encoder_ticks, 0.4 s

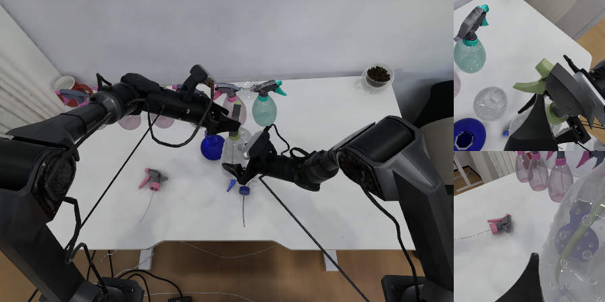R joints 33 137 -57 -31 -54 19, 358 49 142, 43 81 -41, 83 -53 -17, 67. L joints -11 113 -75 -64 55 78, 383 49 289, 9 -79 -61, -81 -41 42, 61. Camera 2 -1 850, 47 9 -88, 0 -100 -10
2421,3605,1402,1694,1433,2260,67,1920,3336,1193,1320,2674,2932,61

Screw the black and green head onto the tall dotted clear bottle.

2528,3651,1318,1864,1499,2185,26,1922,3275,1199,1492,2634,2706,61
